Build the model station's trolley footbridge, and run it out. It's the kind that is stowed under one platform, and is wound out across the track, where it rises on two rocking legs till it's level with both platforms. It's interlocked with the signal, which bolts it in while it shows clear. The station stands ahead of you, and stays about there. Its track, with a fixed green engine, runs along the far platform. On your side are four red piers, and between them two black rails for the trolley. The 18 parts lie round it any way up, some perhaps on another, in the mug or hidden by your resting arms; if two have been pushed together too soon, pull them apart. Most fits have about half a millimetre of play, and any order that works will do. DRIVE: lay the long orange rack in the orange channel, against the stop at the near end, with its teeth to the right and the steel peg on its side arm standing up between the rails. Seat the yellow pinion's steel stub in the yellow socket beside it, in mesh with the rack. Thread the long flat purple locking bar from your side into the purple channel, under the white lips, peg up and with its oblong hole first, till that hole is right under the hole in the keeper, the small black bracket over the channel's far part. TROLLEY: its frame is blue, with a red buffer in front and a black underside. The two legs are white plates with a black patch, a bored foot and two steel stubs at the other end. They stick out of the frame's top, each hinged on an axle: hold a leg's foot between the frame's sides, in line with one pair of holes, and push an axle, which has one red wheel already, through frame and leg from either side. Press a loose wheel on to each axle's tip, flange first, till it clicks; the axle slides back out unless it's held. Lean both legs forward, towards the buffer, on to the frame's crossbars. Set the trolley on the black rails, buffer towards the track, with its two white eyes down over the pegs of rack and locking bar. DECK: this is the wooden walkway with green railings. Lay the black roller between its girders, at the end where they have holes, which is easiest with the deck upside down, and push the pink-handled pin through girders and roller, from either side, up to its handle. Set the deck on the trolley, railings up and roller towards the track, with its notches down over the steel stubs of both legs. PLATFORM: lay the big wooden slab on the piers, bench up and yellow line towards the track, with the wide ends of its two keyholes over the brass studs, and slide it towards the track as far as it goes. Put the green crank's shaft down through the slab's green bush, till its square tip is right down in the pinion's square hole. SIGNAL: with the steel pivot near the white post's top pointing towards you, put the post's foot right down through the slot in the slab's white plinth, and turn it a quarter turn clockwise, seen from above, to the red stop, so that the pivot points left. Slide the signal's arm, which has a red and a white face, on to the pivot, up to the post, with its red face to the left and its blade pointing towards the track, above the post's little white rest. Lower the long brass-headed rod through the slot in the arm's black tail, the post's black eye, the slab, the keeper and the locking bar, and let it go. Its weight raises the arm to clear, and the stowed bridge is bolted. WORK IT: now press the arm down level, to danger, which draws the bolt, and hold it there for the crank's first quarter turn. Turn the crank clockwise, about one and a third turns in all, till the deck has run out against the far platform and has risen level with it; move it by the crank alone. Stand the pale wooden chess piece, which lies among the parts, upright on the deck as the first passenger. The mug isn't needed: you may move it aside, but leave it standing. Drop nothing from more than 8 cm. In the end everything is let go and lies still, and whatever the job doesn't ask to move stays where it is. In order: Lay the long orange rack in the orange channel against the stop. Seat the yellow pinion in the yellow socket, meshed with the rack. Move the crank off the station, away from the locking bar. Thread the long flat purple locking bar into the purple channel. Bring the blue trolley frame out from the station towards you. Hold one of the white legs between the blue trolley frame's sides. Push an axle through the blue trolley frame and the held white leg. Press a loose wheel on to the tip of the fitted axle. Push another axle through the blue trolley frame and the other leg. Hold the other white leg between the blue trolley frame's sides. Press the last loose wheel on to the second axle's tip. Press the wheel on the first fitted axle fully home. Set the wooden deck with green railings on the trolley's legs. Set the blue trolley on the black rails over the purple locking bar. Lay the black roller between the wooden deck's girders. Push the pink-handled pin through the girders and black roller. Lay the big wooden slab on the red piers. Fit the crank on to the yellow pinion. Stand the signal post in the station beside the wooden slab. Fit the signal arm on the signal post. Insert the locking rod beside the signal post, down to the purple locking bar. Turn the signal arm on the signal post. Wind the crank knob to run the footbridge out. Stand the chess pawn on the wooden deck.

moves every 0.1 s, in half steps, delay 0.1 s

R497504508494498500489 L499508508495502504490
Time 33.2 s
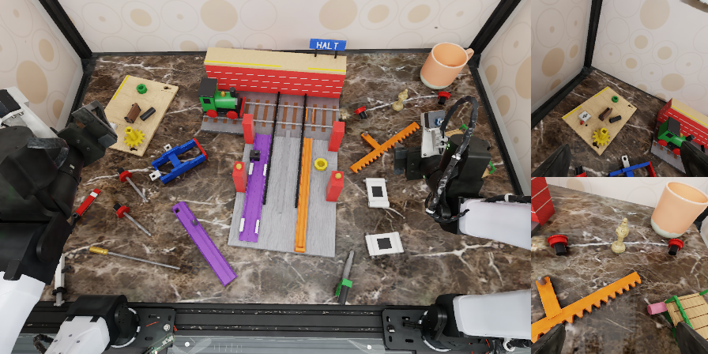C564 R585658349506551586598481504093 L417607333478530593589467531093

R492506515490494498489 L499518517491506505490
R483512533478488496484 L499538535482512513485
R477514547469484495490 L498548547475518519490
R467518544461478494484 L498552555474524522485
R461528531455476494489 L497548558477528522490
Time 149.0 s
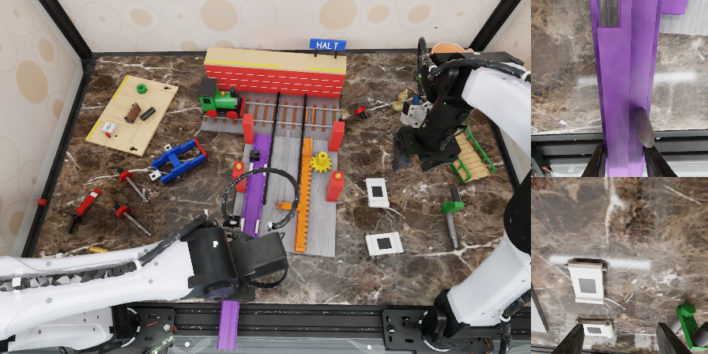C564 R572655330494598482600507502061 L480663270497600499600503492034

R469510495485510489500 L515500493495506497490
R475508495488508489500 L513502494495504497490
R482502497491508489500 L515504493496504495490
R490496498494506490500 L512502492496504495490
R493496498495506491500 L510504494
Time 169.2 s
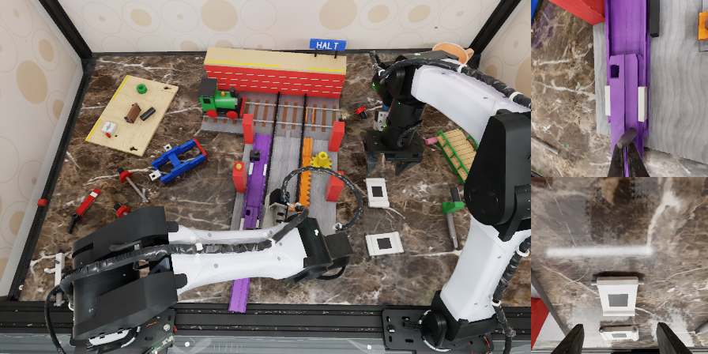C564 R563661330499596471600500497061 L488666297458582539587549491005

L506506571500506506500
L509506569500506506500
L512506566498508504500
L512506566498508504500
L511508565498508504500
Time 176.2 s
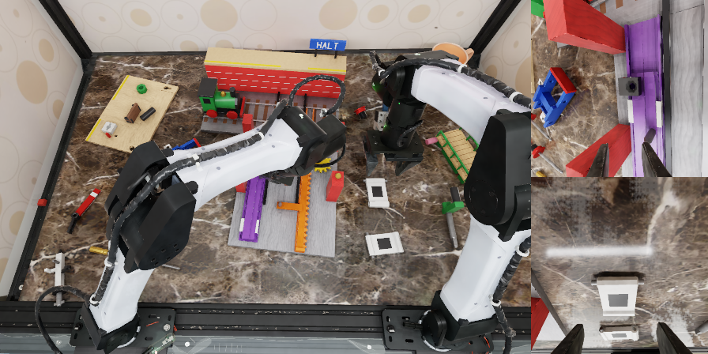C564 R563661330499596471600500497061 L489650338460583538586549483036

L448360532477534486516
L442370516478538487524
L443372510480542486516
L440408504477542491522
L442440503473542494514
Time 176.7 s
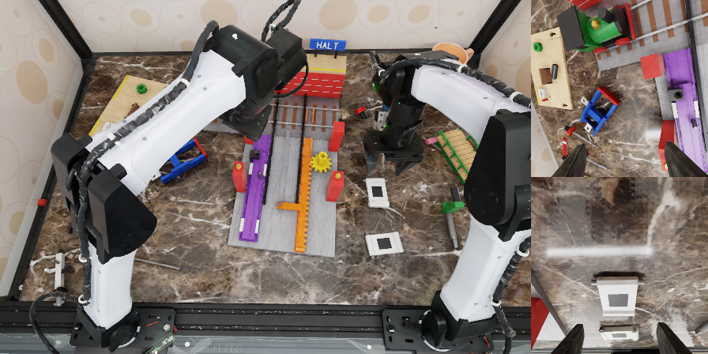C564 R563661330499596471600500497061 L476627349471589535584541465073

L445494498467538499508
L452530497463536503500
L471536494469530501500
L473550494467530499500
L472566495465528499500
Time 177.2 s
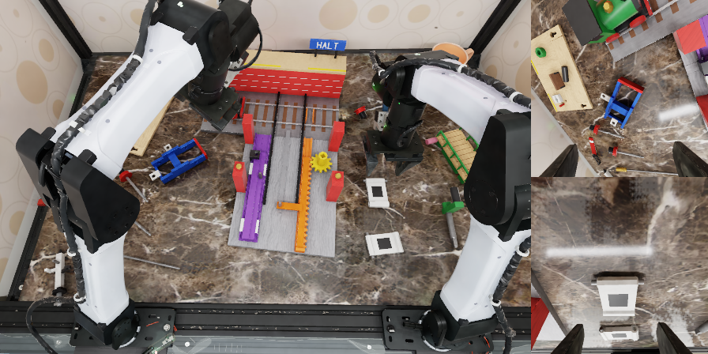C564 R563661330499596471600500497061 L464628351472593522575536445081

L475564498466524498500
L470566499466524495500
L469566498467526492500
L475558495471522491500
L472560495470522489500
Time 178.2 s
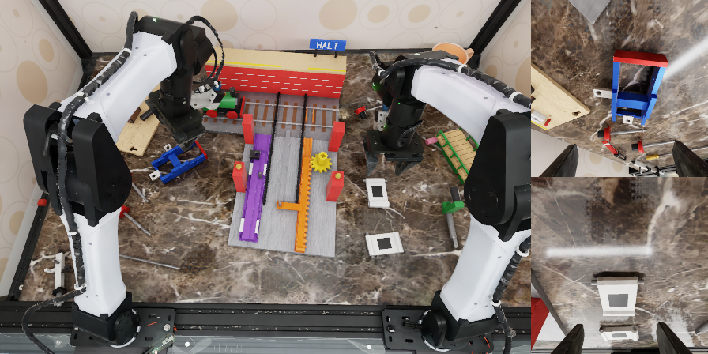C564 R563661330499596471600500497061 L445649351472596493561512421081

L501534486485512486500
L498530491488508486500
L501530492490506488500
L503528492491506489500
L509522492492504488500
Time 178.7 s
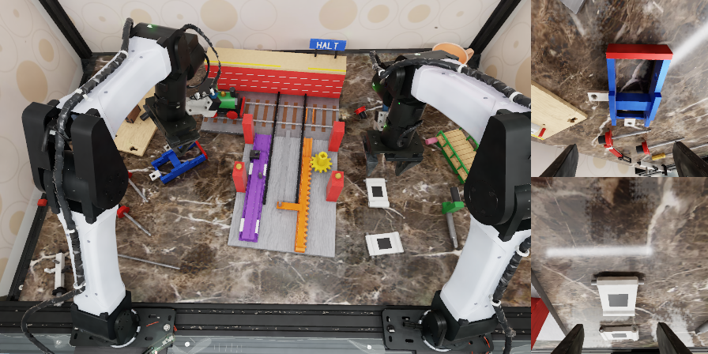C564 R563661330499596471600500497061 L442653350473596488557506418081

L511522491494504490500
L511524491494502490500
L509526489494502490500
L512520492495500491500
L513516494496500490500
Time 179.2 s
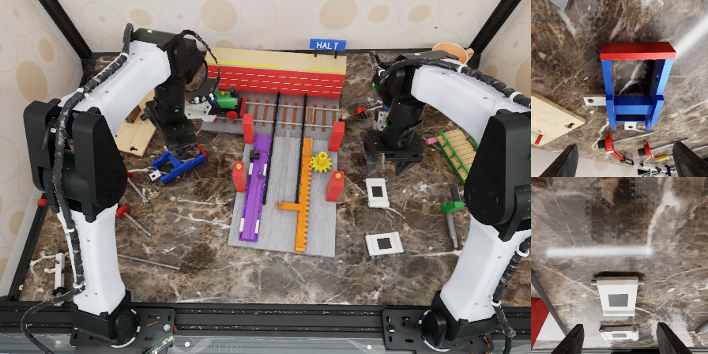C564 R563661330499596471600500497061 L441655349474595486555503417081

L513512494498500491500
L515510493498500491500
L515510493496498490500
L515508493498498491500
L515508493498498491500
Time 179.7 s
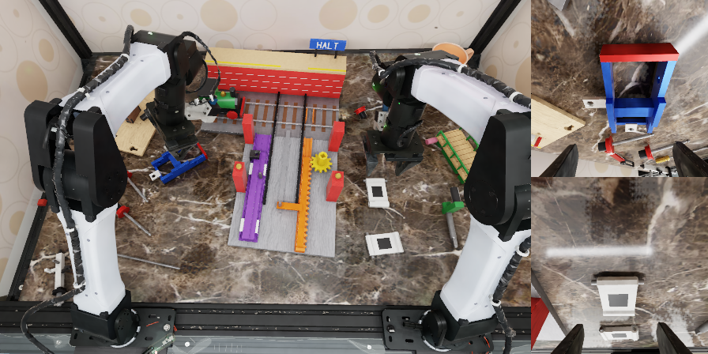C564 R563661330499596471600500497061 L441656349474596487555503417081

L513508494498498491500
L515508493498498491500
L515508493498498491500
L513508491498498491500
L513508491498498491500
L513506491496498490500
L513504494498498491500
L513504494498498491500
L515504493498498491500
L515504493498498491500
L515504493498500491500
L515504493498500491500
L515504493498498491500
L515504493498498491500
L513504494498498491500
L515504493498498491500
L515504493498498491500
L515504493498498491500
L513512491498498491500
L512518490499498490500
L509532486501498492500
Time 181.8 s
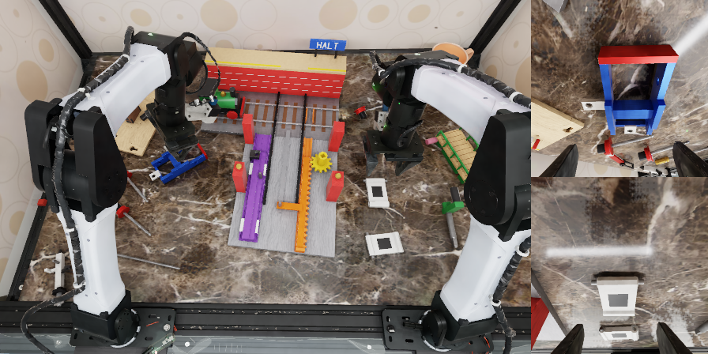C564 R563661330499596471600500497061 L441658348475596485555502417081

L509534489504496489500
L509524495506496489500
L508512503511496488500
L508504506512498490500
L510502505511498491500
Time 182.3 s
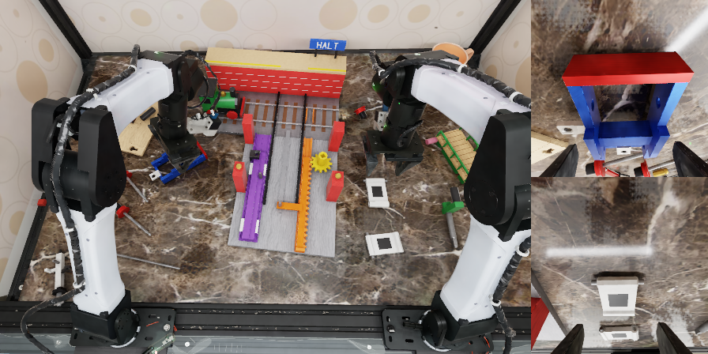C564 R563661330499596471600500497061 L440666345476595482556499417081

L510498505511498491500
L510494505511498491500
L508494503509498492500
L507494502509498492500
L507494502509498492500
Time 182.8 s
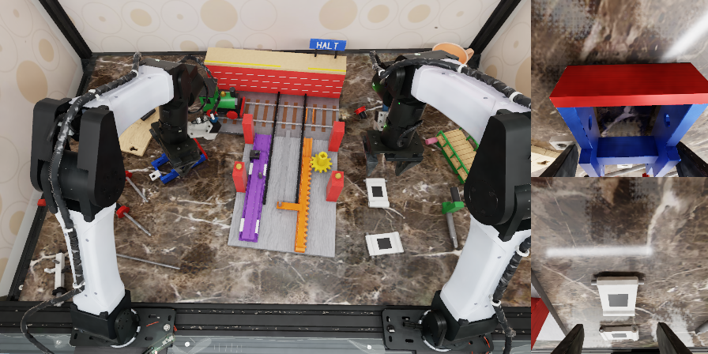C564 R563661330499596471600500497061 L440669345476596484556500417081

L507494502506498492500
L507492502506500492500
L507492502505500493500
L507492502505500493500
L507492502505498493500
L507492502505498493500
L507492502505498493500
L507492502505498493500
L507492502505498493500
L507492502505500493500
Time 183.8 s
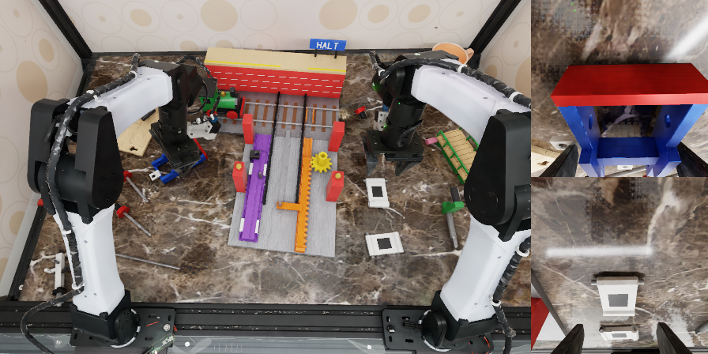C564 R563661330499596471600500497061 L440669346477596485557501418081

L507492502503500495500
L507492502
L506492500
L506492500
L506492500
L506492500
L506492500
L506492500
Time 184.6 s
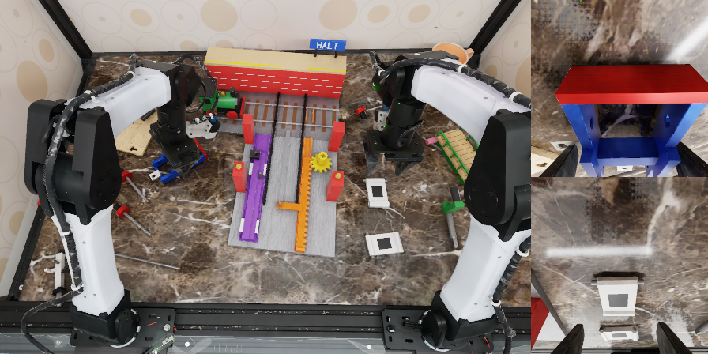C564 R563661330499596471600500497061 L441669346479597486557501418081

L503494500
L503494500
hold
hold
hold
L500498500500500500460
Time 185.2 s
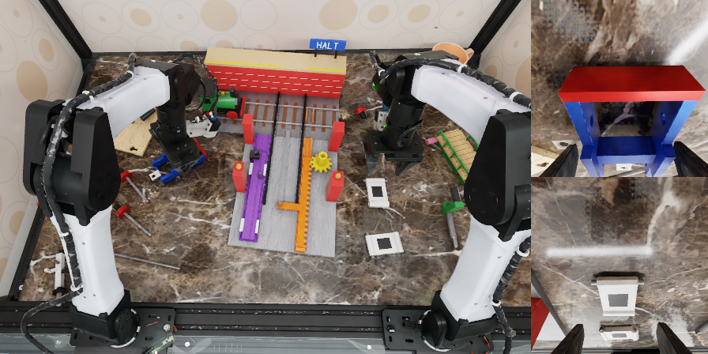C564 R563661330499596471600500497061 L441669346480597487557501418081

L500498500500500500460
L500498500500500500460
L500498500501500502460
L500498500501500502460
L500498500501500502460
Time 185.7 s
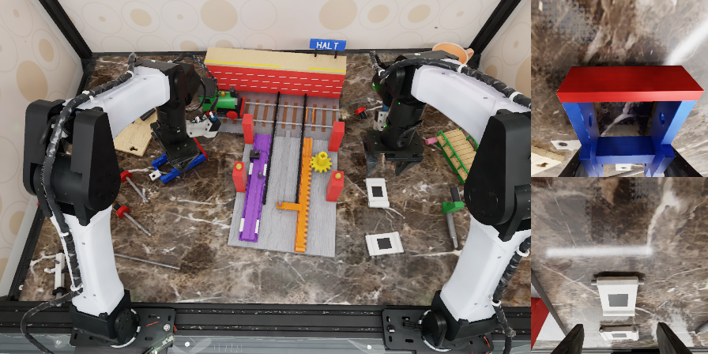C564 R563661330499596471600500497061 L441669346480597486557500418059

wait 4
L497488500
L500480500
L504458499
L507436496502498499490
L532416488506490498490
L557406477510484494490
L585404458512476492490
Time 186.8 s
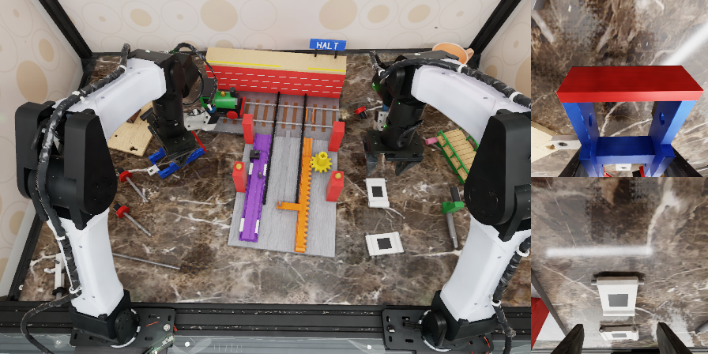C564 R563661330499596471600500497061 L444659346481598491560504420059

L603406445514470488490
L604410434511464485490
L599412430511460482490
L590412427508456482490
L586412422507456481490
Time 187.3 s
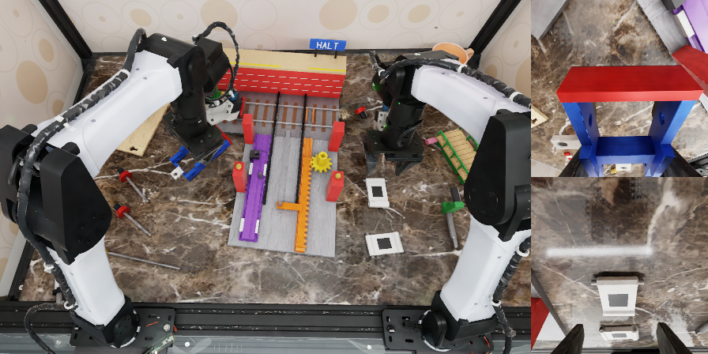C564 R563661330499596471600500497061 L464642334490599499571506430059

L581414414506456479490
L578416406503456479490
L567436410499458480490
L563458417494458484490
L550480438492464488490
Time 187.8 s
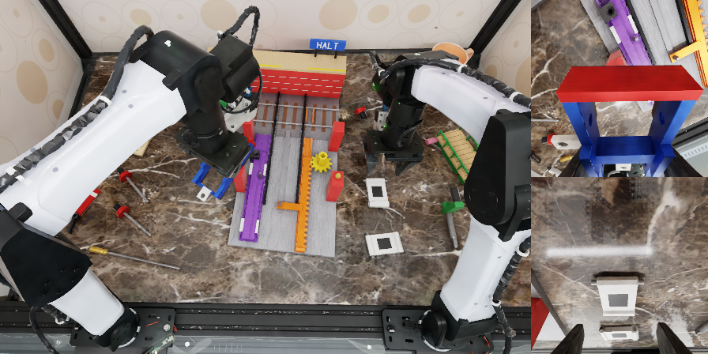C564 R563661330499596471600500497061 L479627317503600502585499447059

L548512445489466494490
L550538448486468496490
L553550448485470497490
L558554447486470496490
L557554450488470495490
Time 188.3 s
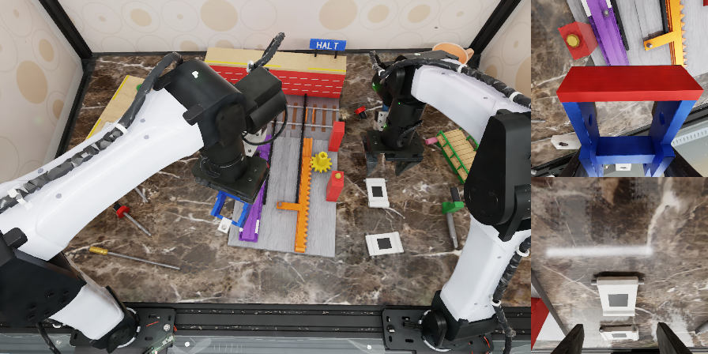C564 R563661330499596471600500497061 L486632305503600494592495461059

L556558449487470498490
L545538466492476497490
L541538465492478497490
L537548457490476501490
L537560442487474503490
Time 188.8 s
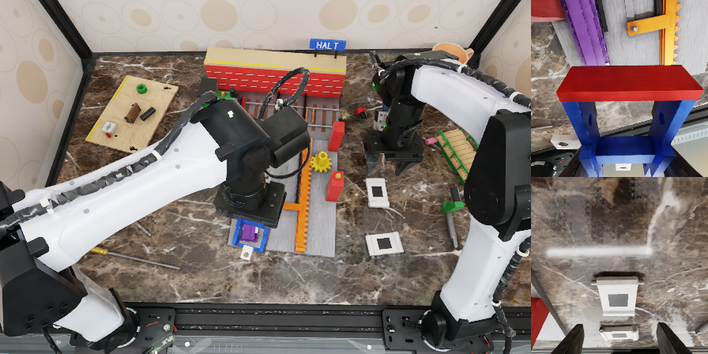C564 R563661330499596471600500497061 L493641295503599489596494474059

L533544453489480502490
L530542453489478502490
L526548451490476504490
L523560435485474507490
L521546448488480505490
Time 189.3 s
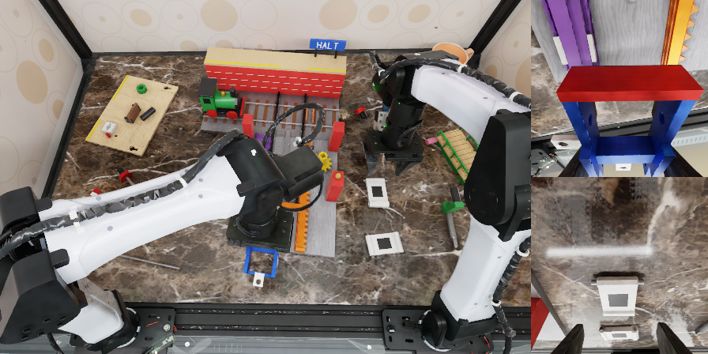C564 R563661330499596471600500497061 L496650284501598483599496485059

L520542453488480505490
L516542457491480505490
L512548453491482508490
L509544452489484509490
L511532467492486507490
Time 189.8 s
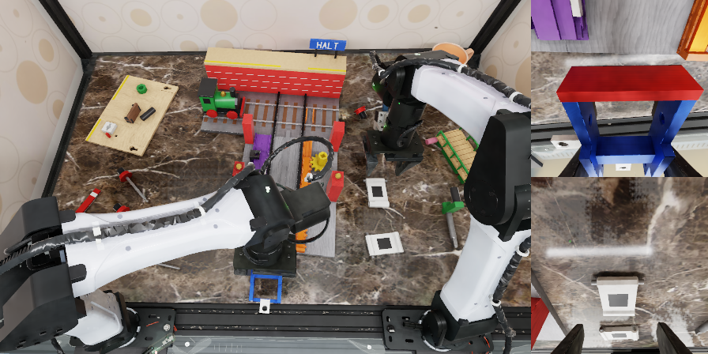C564 R563661330499596471600500497061 L497657275500598478600499494059

L510532478494488505490
L506536482494490505490
L503536482492494507490
L501536483492494507490
L504534483492496507490
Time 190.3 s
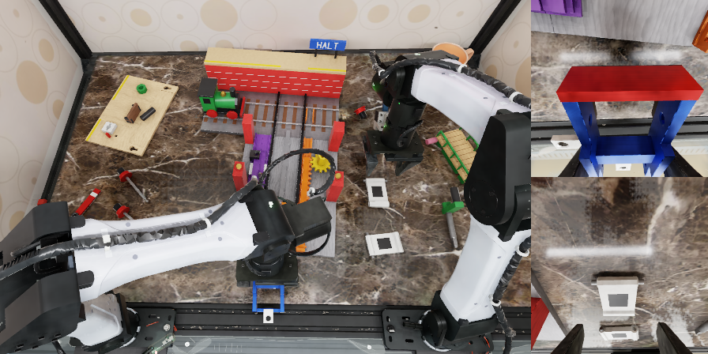C564 R563661330499596471600500497061 L498660272501597477600499500059

L503532485494496508490
L502532487494498508490
L501534489495498507490
L499532490495500507490
L499526490495500507490
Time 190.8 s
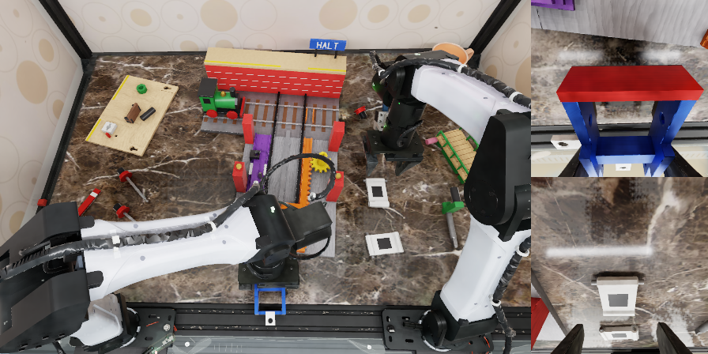C564 R563661330499596471600500497061 L498663271501597477600499501059

L501522492495500507490
L501520492495500507490
L498520491495500507490
L498520491494500508490
L498520491494500508490
L496518490494500508490
L498518491494500508490
L498518491495500507490
L498518491495500507490
L498518491494500508490
L496518490494500508490
L496518490494500508490
L496518490494500508490
L496518490494500508490
L498518491494500508490
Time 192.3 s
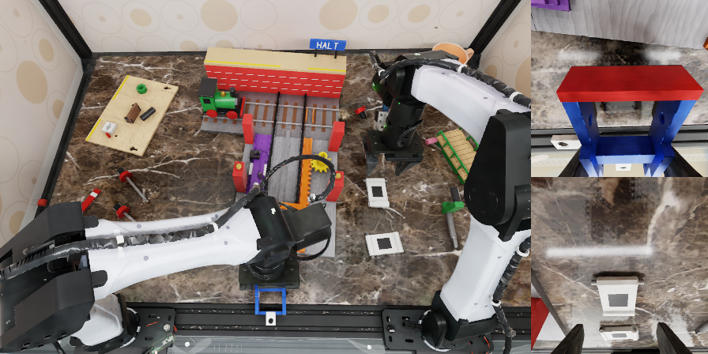C564 R563661330499596471600500497061 L498664271501597477600499501059

L498514491495500507490
L500506494
L502500496
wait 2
L500506497
L500512497
L500512497
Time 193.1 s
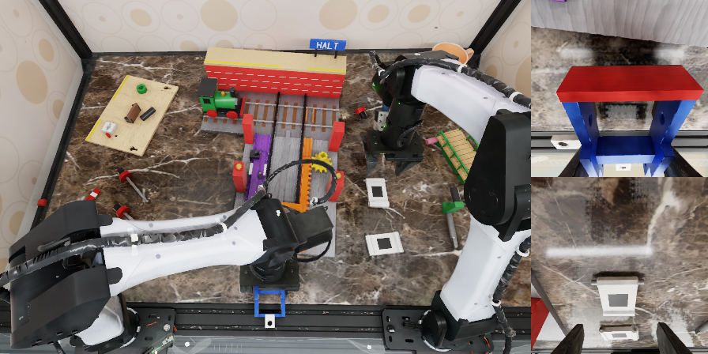C564 R563661330499596471600500497061 L498666270499597475600501501059

L502516499499498498490
L500520497
L499518498
L500518500
L501520502
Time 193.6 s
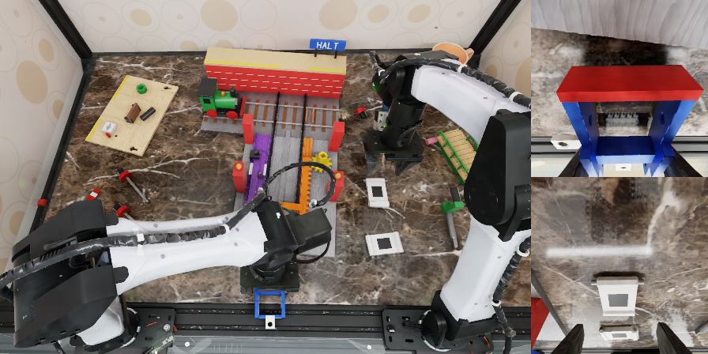C564 R563661330499596471600500497061 L498668270500597475600501501059

L500518500
L497514500
L497512500
L497512500
L497510500
L497512500
L497512500
L497512500
L497510500
L497510500
L497510500
L497510500
L497510500
L500500500
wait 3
L500500500500500500514
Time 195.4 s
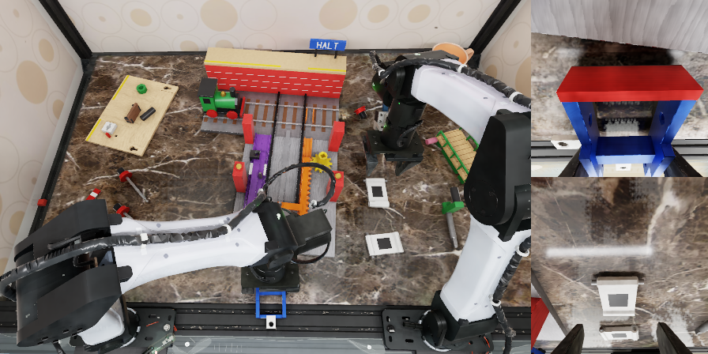C564 R563661330499596471600500497061 L498669270500597475600500501059

L500500500500500500512
L500500500500500500511
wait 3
L498492504
L498482507
L498462513
L499440520
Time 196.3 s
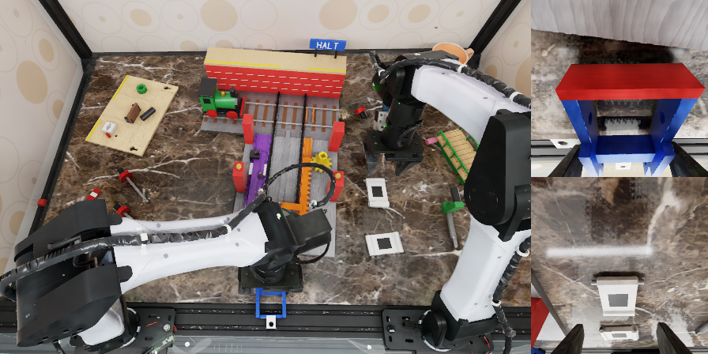C564 R563661330499596471600500497061 L498668270500597474600501501071

L489430539502496499493
L475428559504492499493
L455438573504488499489
L448446577507488499493
L445452577507488499500
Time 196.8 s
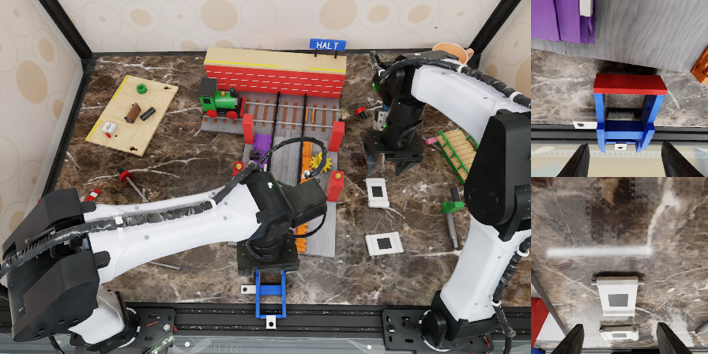C564 R563661330499596471600500497061 L496659280503597474600500510058

L459464554507494499500
L458464552507496499493
L451462556509494498493
L443456568509490498500
L453460556510492496500
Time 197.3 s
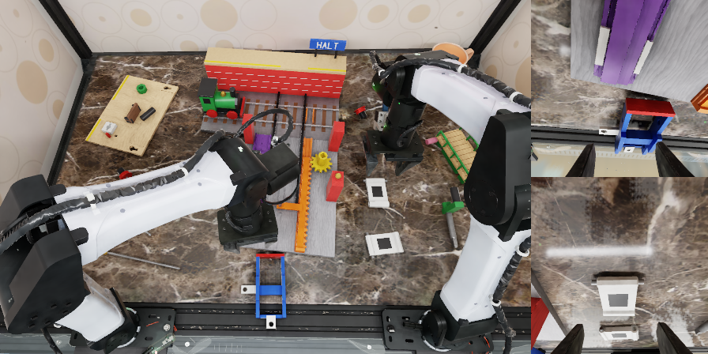C564 R563661330499596471600500497061 L487655292505597475598500519051

L451460550510494499493
L444462548510494499493
L432458556510490499500
L444462548510492499500
L442460543511494501494
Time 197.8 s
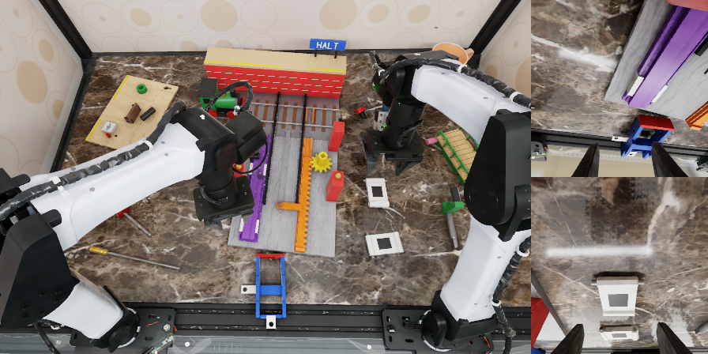C564 R563661330499596471600500497061 L477651302508597478595499530045

L436460539510494502494
L423458546510490502500
L436462537510492502500
L438468538510494502500
L435474541510494502500
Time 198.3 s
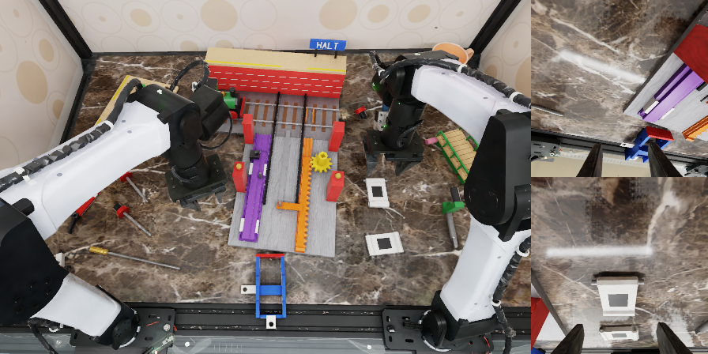C564 R563661330499596471600500497061 L467648309508598481593499537039

L428476549510492502500
L421484561510488502500
L425494563508490503500
L429504564507492505500
L449506545505496506500
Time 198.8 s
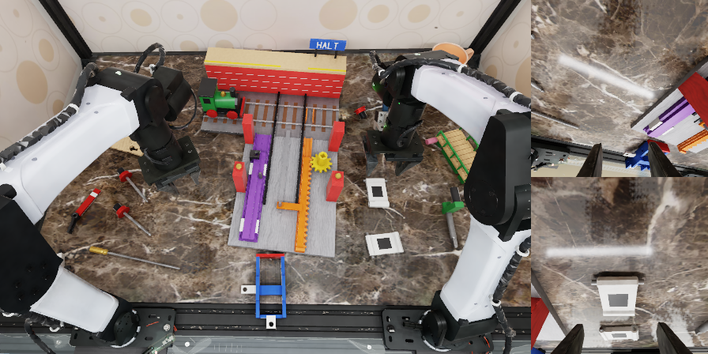C564 R563661330499596471600500497061 L454647320511598485588498548039

L447508546505496506500
L440506550507494505500
L426510561507492505500
L438508548507494505500
L439510545508496506500
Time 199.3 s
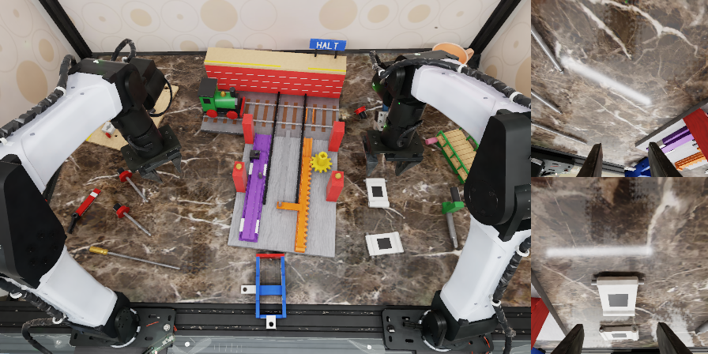C564 R563661330499596471600500497061 L442650328510598486583499555039

L435510544508496506500
L421514550508492506500
L432510541507494505500
L431510536507494505500
L428510536508496506500
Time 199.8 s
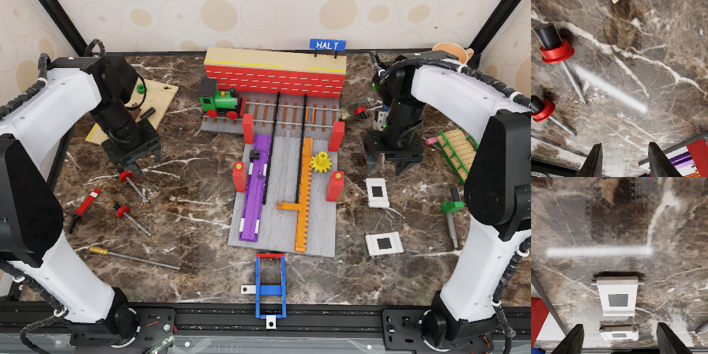C564 R563661330499596471600500497061 L431654333510599487579500561039

L416514541508492506500
L430510532507494508500
L431510528505496506500
L437506523505498506500
L437508523505498506500
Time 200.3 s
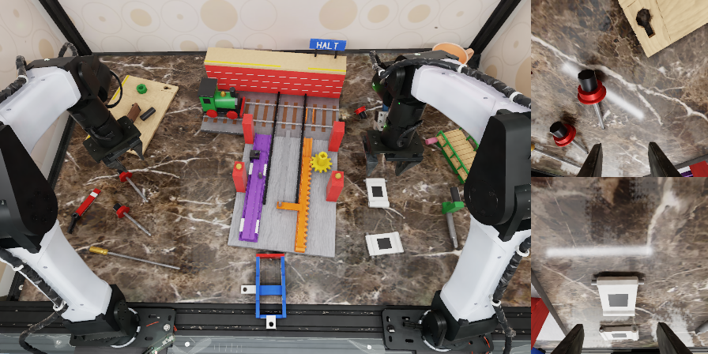C564 R563661330499596471600500497061 L420657338510599489576500565039

L438508520504496507500
L445506516504498507500
L459502517505500506500
L464500513504500505500
L466500513504500505500
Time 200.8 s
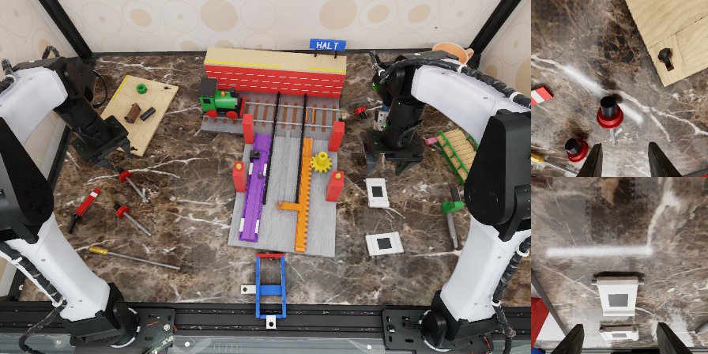C564 R563661330499596471600500497061 L412659339509599490573500568039

L465500512504500505500
L467502510502500506500
L467500510502500506500
L465500512502500506500
L471498509504500505500
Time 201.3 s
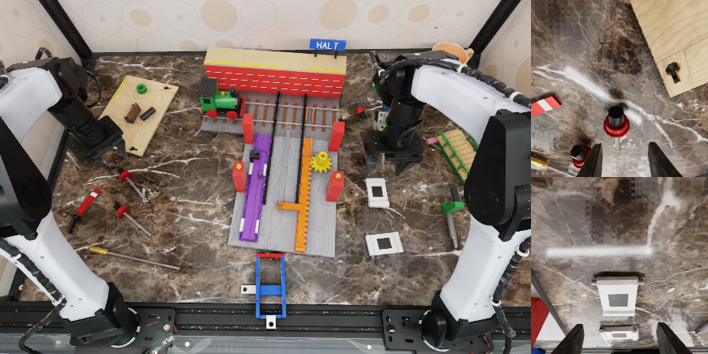C564 R563661330499596471600500497061 L409660340509599490572500569039

L475498508504502505500
L481498506504502505500
L484496506502502506500
L484496506
L484496503
